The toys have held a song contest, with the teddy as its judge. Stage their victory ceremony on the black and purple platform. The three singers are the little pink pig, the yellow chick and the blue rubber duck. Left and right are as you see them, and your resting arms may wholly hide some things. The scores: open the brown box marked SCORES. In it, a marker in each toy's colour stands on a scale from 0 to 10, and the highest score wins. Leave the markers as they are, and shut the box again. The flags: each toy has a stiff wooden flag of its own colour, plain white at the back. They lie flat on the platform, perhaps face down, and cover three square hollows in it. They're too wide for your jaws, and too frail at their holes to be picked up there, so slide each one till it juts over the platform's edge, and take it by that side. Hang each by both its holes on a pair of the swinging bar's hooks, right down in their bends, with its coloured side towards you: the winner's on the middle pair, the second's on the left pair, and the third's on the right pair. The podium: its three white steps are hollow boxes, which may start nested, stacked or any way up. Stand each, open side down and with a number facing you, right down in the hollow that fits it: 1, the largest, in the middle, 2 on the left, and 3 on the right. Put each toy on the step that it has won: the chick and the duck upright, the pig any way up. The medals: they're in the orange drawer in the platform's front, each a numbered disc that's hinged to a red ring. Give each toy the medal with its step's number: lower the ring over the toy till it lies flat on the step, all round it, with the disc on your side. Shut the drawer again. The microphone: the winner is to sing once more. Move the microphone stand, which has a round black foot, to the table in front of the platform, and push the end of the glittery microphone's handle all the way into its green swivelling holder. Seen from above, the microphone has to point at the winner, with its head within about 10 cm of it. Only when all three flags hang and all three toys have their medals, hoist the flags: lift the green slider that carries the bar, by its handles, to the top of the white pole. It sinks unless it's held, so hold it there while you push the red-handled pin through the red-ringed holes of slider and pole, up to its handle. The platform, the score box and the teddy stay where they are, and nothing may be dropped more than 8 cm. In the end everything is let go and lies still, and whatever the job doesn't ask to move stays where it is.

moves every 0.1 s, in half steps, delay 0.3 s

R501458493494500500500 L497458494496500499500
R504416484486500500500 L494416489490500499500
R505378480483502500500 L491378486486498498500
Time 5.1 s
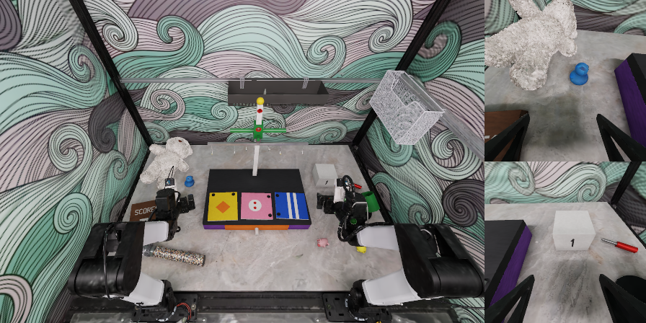C550 R593683360502547588600500498097 L432687359485557581598499518096

R507370479477502501500 L488366483483498498500
R509424456459502502500 L488404461467500494500
R511468439442502503500 L487442441452500493500
R512492429435502504500 L487462430443500490500
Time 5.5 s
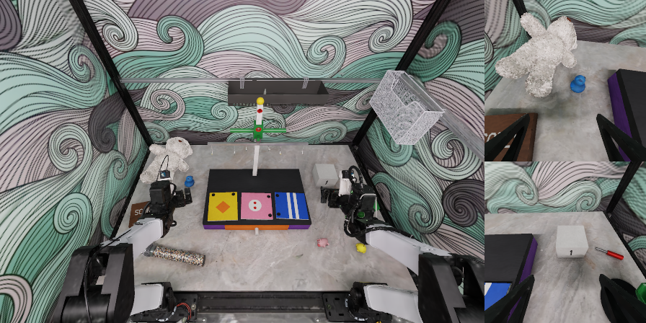C550 R593666360502546589600500498097 L430672360484557581598499520096

R509492423435502504500 L488464425440502490500
R509490421436502506500 L488464420440502490500
R508492419436502506500 L487468418438502490500
R509494418435502504500 L489476415435502487500
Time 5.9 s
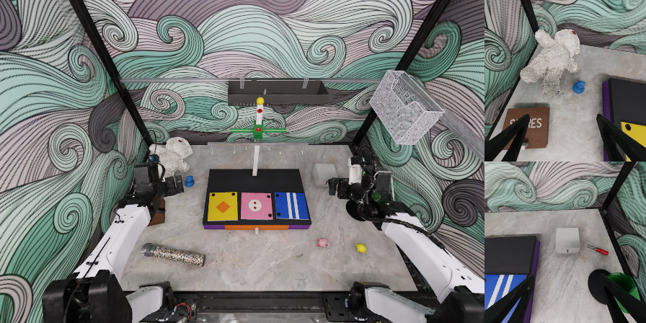C550 R595654355503562578600500496097 L427656356484568571597499522096

R506494418438500504500 L491480417435504487500
R504498432451500505500 L498492426447504489500
R504496429451500505500 L501490426450504488500
R504488426448500506500 L500486428450504488500
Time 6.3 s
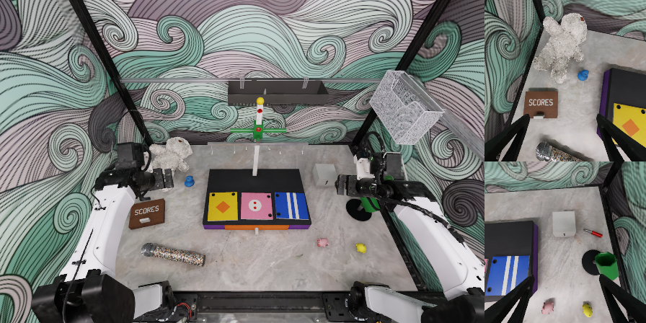C550 R597648348504580560600500494097 L422645350485583554597501525096

R504482435453500505500 L499484443462504491500
R503486442460500504500 L503494453472504492500
R500496445466500504500 L510506457477504492500
R499498452470498505500 L511506469481504493500
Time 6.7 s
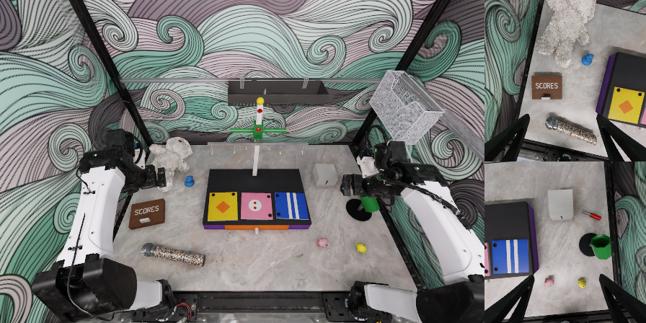C550 R598645341504591542600500492097 L420640343488593536597502525096

R500494459475500503500 L507500479487504496500
R501494467480500503500 L505500483490502496500
R499494472483500503500 L504500487493502496500
R501496473483500503500 L504502490493502496500
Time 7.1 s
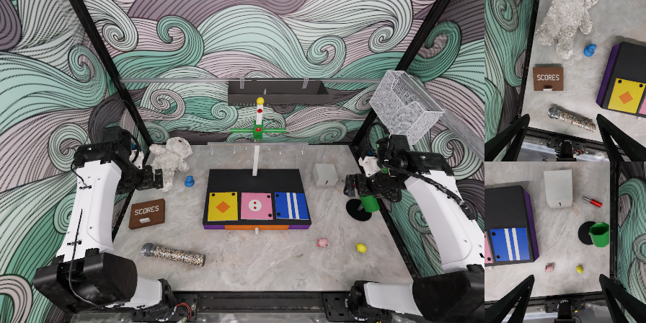C550 R599644336503595531600500492097 L420640339490595529597503524096

R502496477486500503500 L504502490494502497500
R502498480489498503500 L504502490494502497500
R500498483490498502500 L504502490494502497500
R498498484493498502500 L504502490494502497500
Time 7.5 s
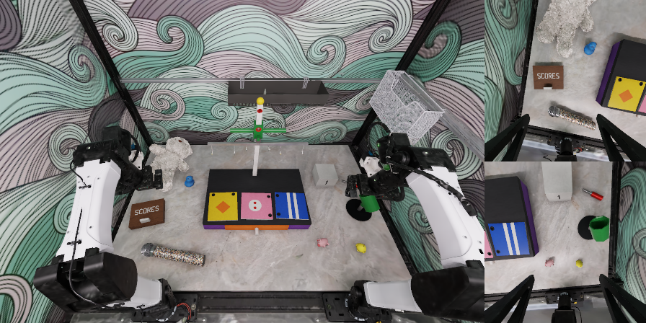C550 R599643334502597524600500492097 L420640339490596527597503524096

R498498487493498502500 L504502490494502497500
R498498487493498502500 L504502490494502497500
R498498487493498502500 L504502490494502497500
R498498487493498502500 L504500493
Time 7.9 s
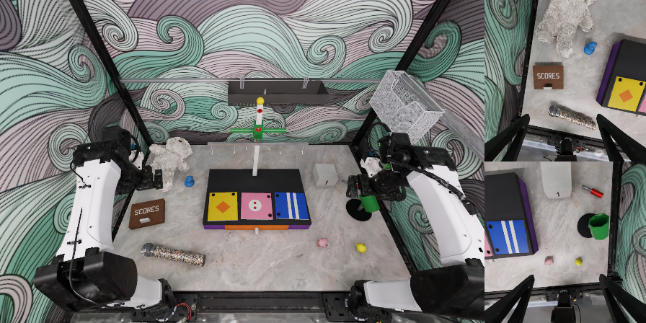C550 R599643333502597523600500492097 L420640339490596527597503524096

R497498489494500503500 L503500494
R498498490 L501500499
R498498490
R498498493
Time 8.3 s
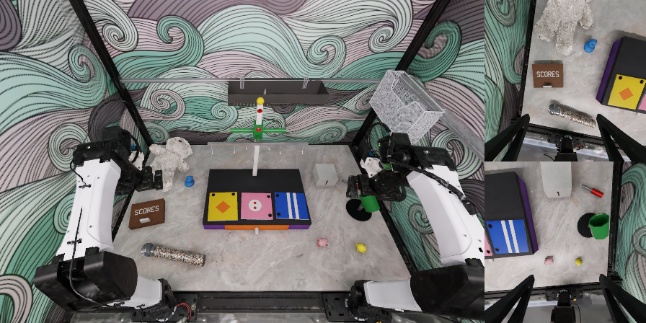C550 R599643333502598522600500492097 L421640338491596525597503523096

R498498493
R498498493
R498498493
R498498493
R498498493
R498498493
R498498493
R498498493
R498500496
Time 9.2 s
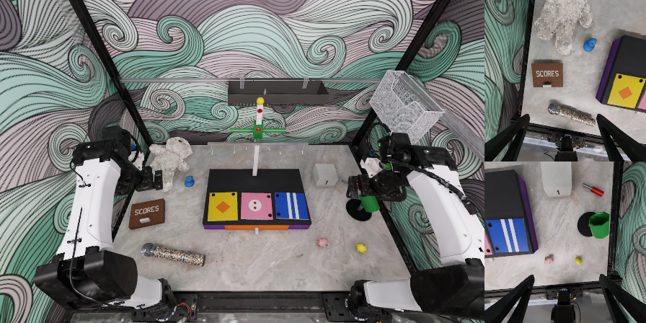C550 R599643332502598521600500492097 L421640338492597525597502523096

hold
hold
hold
hold
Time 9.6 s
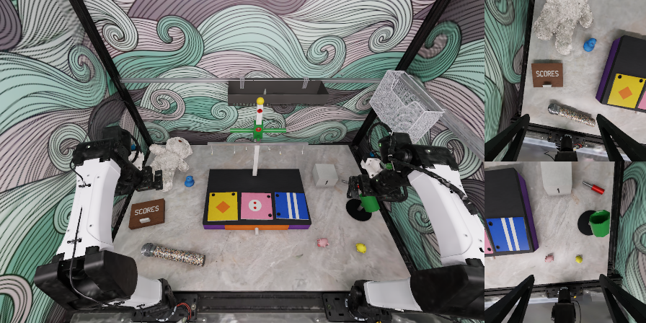C550 R599642332502598520600500492097 L421640338492597525597502523096

L488528492506500500491
L476554485511500503491
L468574478516500504494
L466566487524502506489
L463558501533504509489
L462560505533504509494
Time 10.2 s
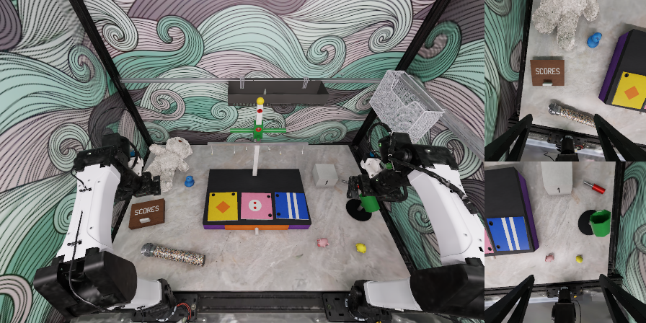C550 R599642332501598520600501492097 L419647334493597522597502524088

L461562507533504509489
L461562509534506510489
L462556511534506510494
L472532518529506511500
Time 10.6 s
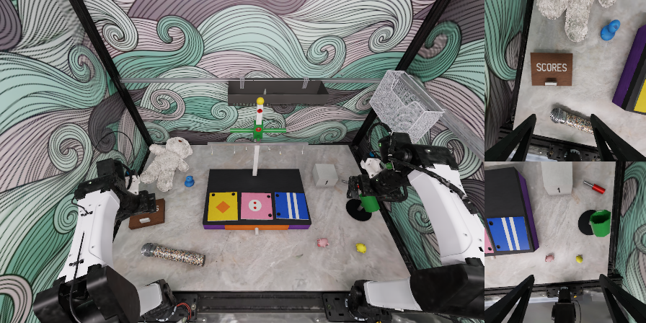C550 R599642332501598520600501492097 L414660328491595529596501526076

L474522522529506511491
L476518522526506511491
L478526512523504508495
L482522510520504508500
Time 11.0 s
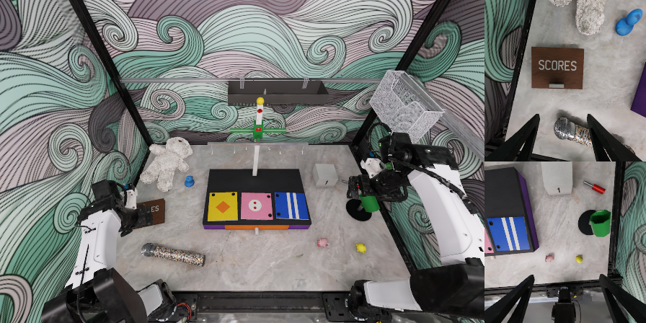C550 R599642332501598520600501492097 L409671326490593536596500527066

L485514513520504508500
L486508514517506508500
L489500514516504507500
L492500517513504507500
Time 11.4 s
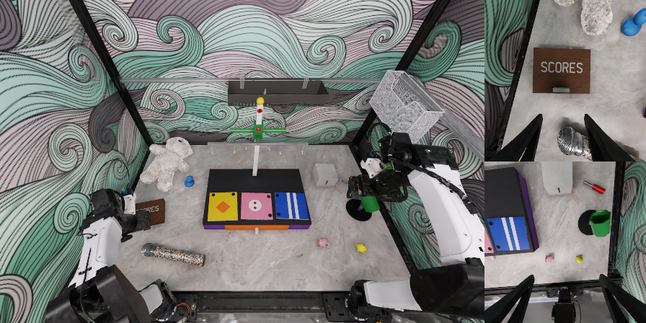C550 R599642332501598520600501492097 L406676325489591541596500527060

L498506517511504505500
L499510518510502504500
L499516518509502503500
L499512516507502501500
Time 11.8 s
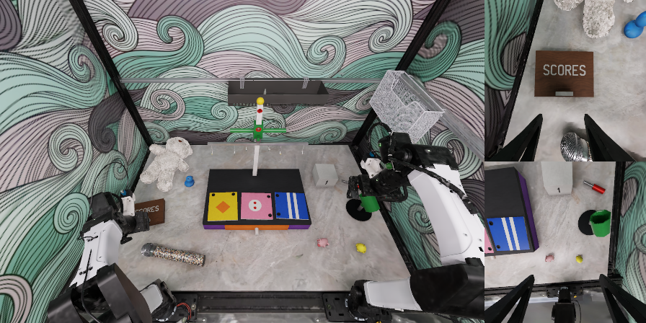C550 R599642332501598520600501492097 L404678326487588545597501526060

L499508513506502503500
L502502510506502503500
L502502510506502503500
L502502507
